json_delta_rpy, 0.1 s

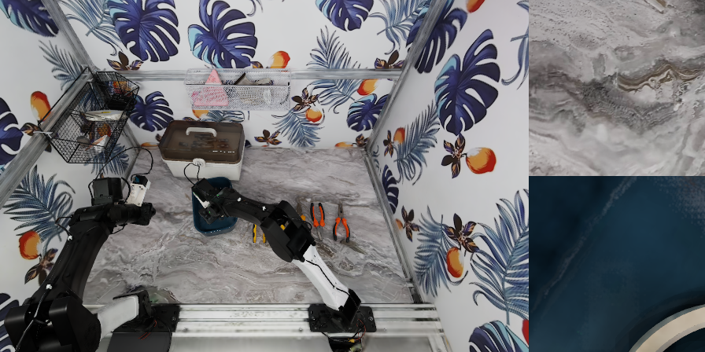R 366 147 26, 34 34 -88, 72 -69 1, 8. L 296 326 160, 55 -9 -83, -17 -99 0, 25. Camera -119 -64 882, 62 0 -79, 0 -100 0

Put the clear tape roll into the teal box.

{"right": {"position": {"x": -0.3, "y": -0.3, "z": -2.7}, "rotation": {"roll": -0.1, "pitch": -0.1, "yaw": 0.0}, "grip": 0.00}, "left": {"grip": 0.26}}
